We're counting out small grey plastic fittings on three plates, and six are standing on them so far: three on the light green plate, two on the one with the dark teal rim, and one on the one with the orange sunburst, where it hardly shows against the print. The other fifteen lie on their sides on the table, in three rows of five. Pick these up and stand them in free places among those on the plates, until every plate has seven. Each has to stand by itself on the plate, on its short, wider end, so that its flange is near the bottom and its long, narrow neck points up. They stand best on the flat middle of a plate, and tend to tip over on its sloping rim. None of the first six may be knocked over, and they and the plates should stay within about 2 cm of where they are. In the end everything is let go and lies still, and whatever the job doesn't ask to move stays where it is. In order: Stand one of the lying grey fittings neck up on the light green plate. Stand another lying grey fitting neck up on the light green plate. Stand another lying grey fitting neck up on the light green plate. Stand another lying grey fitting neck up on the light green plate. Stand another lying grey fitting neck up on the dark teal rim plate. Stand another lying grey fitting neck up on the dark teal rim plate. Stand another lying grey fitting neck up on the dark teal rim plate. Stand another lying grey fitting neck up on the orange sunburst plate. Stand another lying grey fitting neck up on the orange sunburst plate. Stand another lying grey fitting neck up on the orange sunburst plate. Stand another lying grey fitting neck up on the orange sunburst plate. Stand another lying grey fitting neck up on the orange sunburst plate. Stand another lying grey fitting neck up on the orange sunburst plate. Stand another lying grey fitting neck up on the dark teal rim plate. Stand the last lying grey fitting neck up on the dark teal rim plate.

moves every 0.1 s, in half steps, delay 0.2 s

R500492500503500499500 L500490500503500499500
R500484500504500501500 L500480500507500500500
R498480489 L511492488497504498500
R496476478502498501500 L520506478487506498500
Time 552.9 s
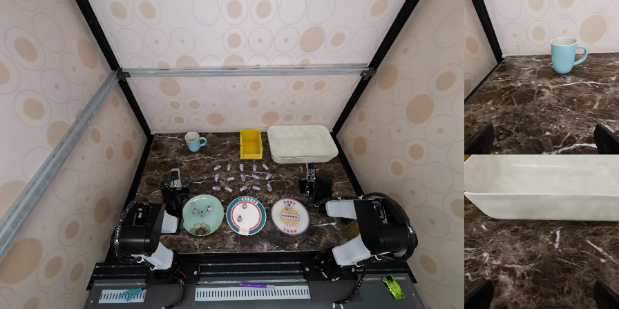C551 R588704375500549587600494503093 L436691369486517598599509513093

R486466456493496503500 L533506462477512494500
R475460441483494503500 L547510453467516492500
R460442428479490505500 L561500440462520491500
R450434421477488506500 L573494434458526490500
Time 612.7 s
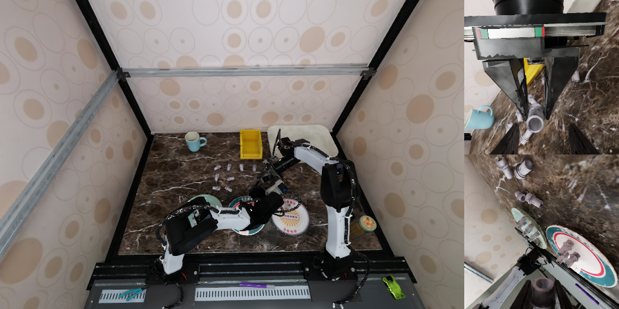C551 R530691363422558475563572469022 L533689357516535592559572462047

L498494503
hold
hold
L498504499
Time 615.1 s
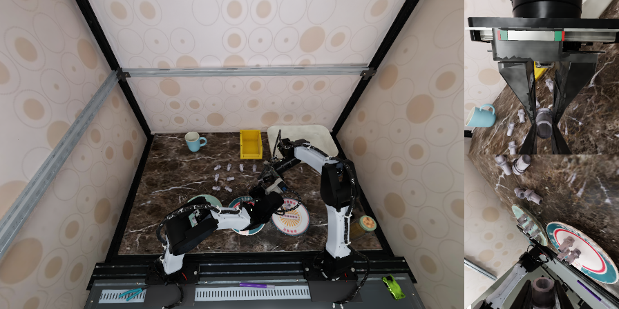C551 R530691362421556474562571467022 L533687358515532593562571466015

R506500509501504498511 L501496496
R510504517502506497500 L507486493505504496500
R529520539508512479500 L510490475496508488500
R545536561515518461500 L511498456488512482500
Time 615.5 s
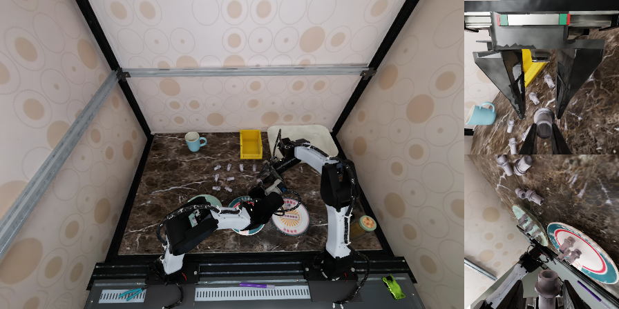C551 R530691363421556474561572467038 L532689358513535593560572464015

R555540572527526441500 L502494433474514467500
R559542573531534427500 L494484418463514455500
R562530572540544418500 L478480409450508446500
R562508575548552414500 L468488402442502443500
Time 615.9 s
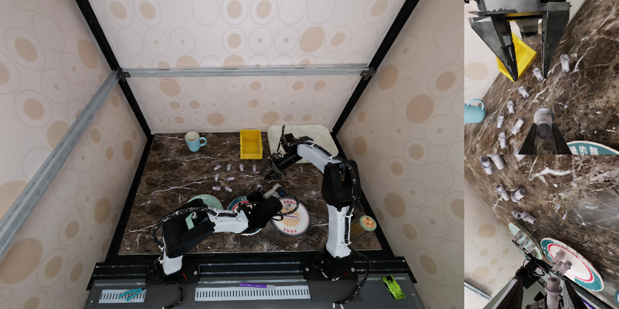C551 R535694370429569485569564466038 L531692351519542589562565456015

R561494574554562416500 L460508397434496447500
R561494577557568418500 L454526390428492453500
R563508568554572426500 L453534396430488461500
R560516564555572431500 L454534402431484467500
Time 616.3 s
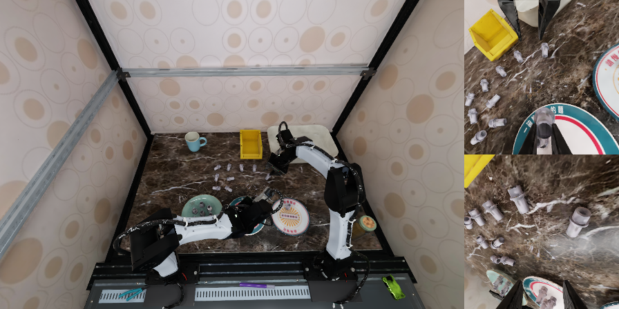C551 R542698379460591511582541460038 L524689338532558575575533443015

R551522550550564442500 L466532423442484475500
R541520543547556450500 L476530437449484482500
R529522532537542460500 L491526460464488489500
R521532519527530468500 L500520478476490493500
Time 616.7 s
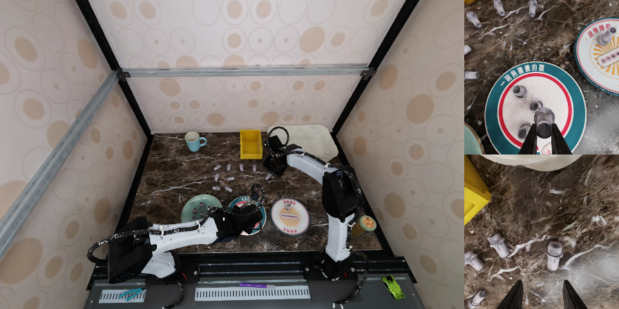C551 R546704383496594534580523445038 L517694325536574557583502445015

R519532511519520476500 L506508492487494494500
R520526506513514482500 L511500498495498494500
R519512511512512486500 L513494502
R515504513512510489500 L515492503
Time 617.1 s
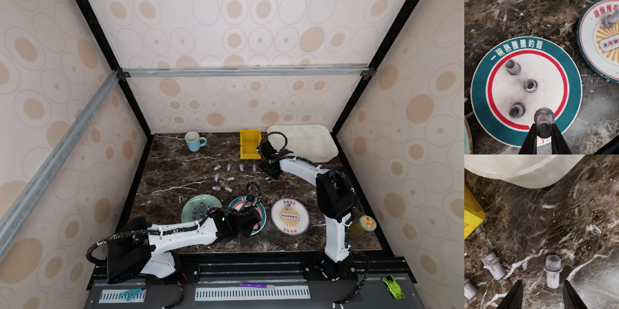C551 R547707385511590542577519439038 L514698321534581549587494450015

R513506509510508490500 L514492505
R513506509510508490500 L514490505
R511508505507506490500 L514490505
R509508501505504493500 L514490505
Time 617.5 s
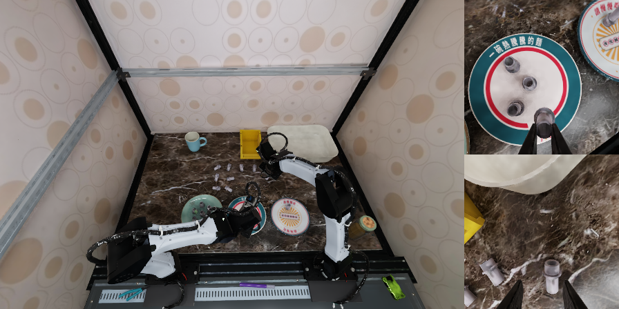C551 R548707386514588545575520437038 L514698320534581548587493451015

R507504500 L514490505
L511492505
L505494503
L503496502
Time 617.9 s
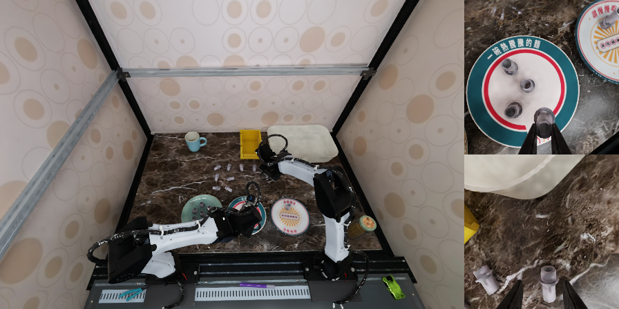C551 R549708386518587546575519436038 L516697321535581548587492451014

hold
hold
hold
hold
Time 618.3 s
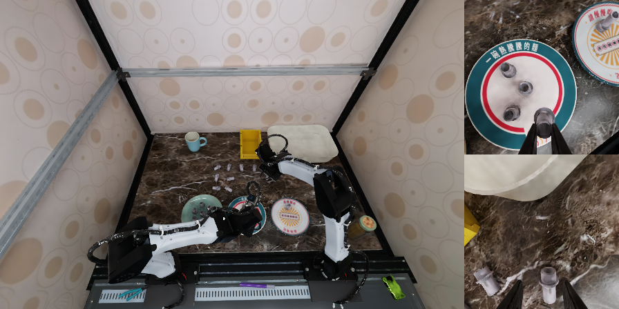C551 R549708386518587547575519436038 L516697321536580548586491450014

R498508499496498499500 L499520502497500508500
R498520499494498498500 L501540503495498514500
R498530499491498496500 L501552506492498519500
R498540499489498495500 L498556503492498519500
R497538501491498496500 L498534503495498511500
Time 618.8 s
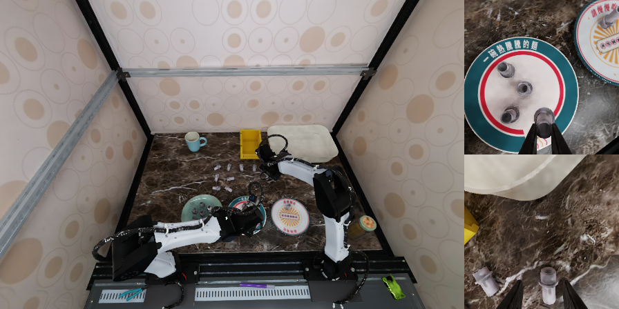C551 R549709386518587546575518436038 L517700321533582547586494450014

R496528502492498497500 L493516503498498506500
R494514505 L495504504
R493508507 L496500502
R493504507 L496500502
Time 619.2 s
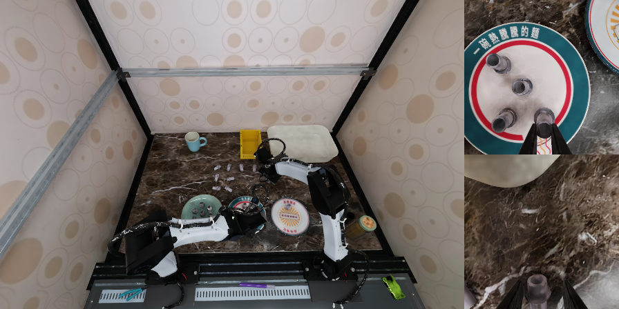C551 R550716385521589541575512435038 L517706321528585545586498450014

R493502507 L493502503
R493500507 L492512502498498506500
R493500507 L490524500497498508500
R493500507 L490526498496498509500
R493500507 L490522498497498508500
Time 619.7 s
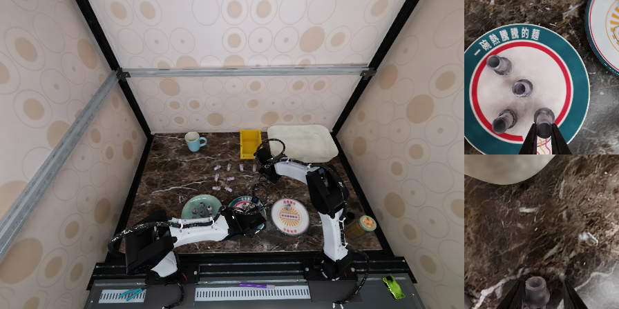C551 R550717385521589541575512435038 L517705321528585545587498450014

R493498507500498500477 L491512499498500506520
R494498505500498500477 L494508498499500504520
R496498502500498500488 L494500498499498502513
R499500497498498499494 L494494498501500498500
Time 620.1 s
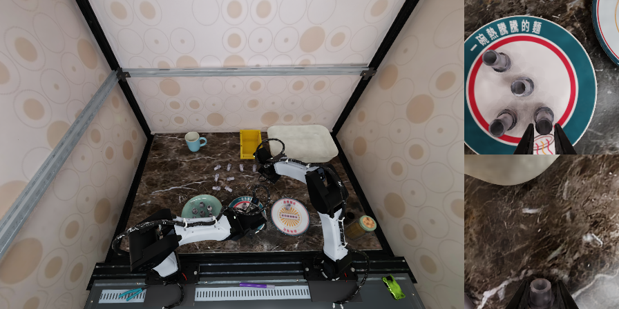C551 R549717386521589541575512435025 L517708321526586544587500450026

R499490497500498500494 L494484498502500497500
R498482496502498501494 L491476499502498494500
R478468475496496517504 L493456500506500487500
R456454455489492529500 L493442503508500481500
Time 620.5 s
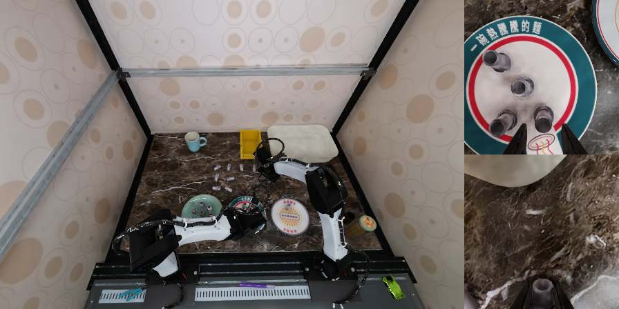C551 R549717386521589542576512436022 L517708321526586544587500450033

R429426434477490554500 L514404519524520468500
R412400420469490576500 L532374534538538459500
R399386408457490590500 L523364565562552460515
R390384402447490597500 L513362587580556465515
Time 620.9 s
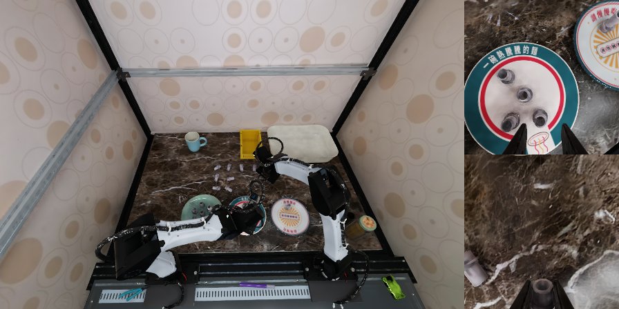C551 R543713381507593536577518438022 L518696324538579549585492447033

R390396406439492594500 L490400605588552486508
R395406413434492588500 L486424612592546501500
R412424427437494573500 L491462604580540511500
R424442438441494561500 L497492593568534518500
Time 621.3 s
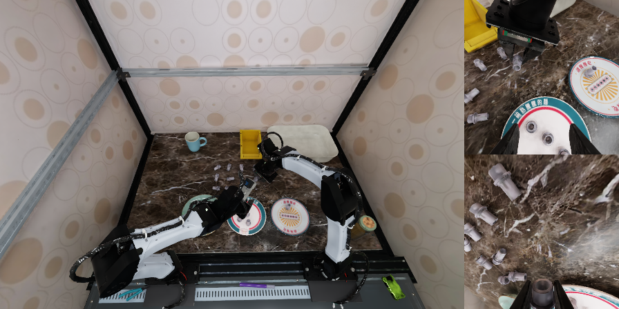C551 R527700370466593514568535436022 L516680340558554561572502431047

R451474454449498542500 L507518563545528519500
R474494467457500531500 L508530542529522515500
R489494478469502520500 L518524527516516509500
R494486488481502514500 L525522524507512505500
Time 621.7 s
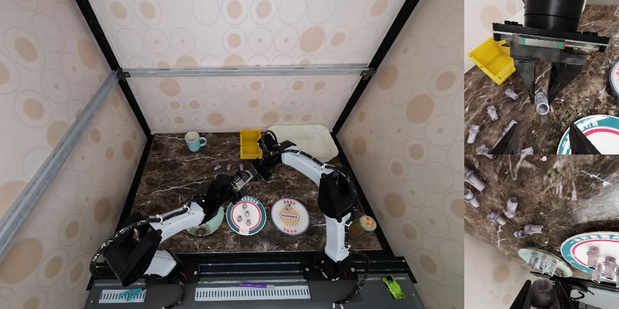C551 R517692364442581492561537429022 L512683356560544567562527427047

R494482491488502511500 L522508518506508499500
R496484492492502509500 L518488513508506496500
R498490492491502506500 L514474507510506492500
R498490492491502506500 L514472505508504491500
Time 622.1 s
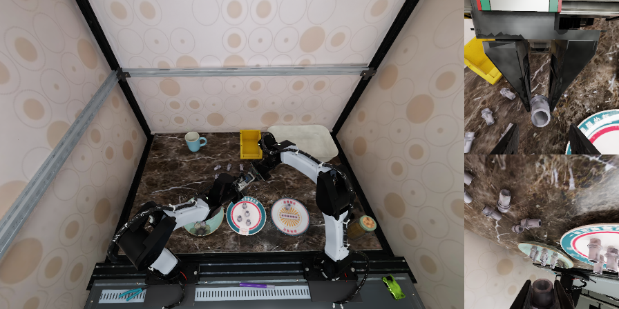C551 R516693363439578487559534427022 L513690359559548564557531424047

R500492493494502505500 L512474504508504491500
R501494496495502504500 L512474504508504491500
R501496498 L510478502507504493500
L506484502503502495500
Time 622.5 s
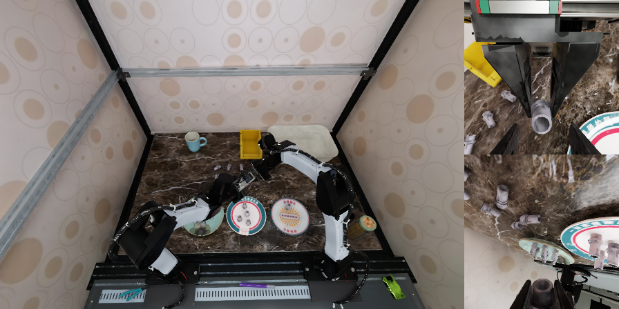C551 R516692362437576485558533425022 L514689359561547565556532424047

L504490501
L502494501
hold
hold
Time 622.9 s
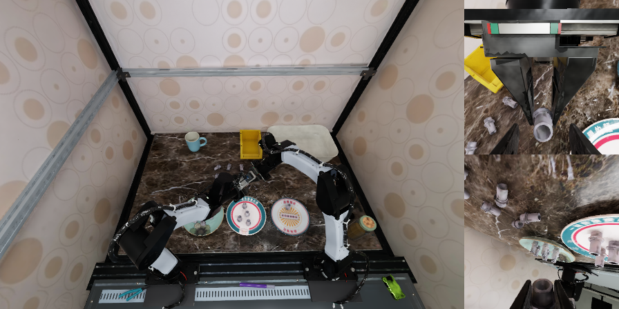C551 R516691362436575484557533425022 L515687359562544565556532424047

hold
L498500499500500500461
L498500499500500500461
L498500499500500500479
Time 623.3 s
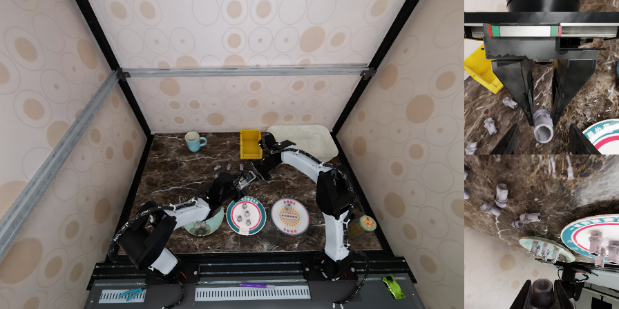C551 R516691362436575484557533425022 L515687359563544565556532424038

L498500499500500500495
L498500499500500500495
L499500497500500500495
R500500500502500501517 L498500499500500500504
R500500500502500501517 L498502499
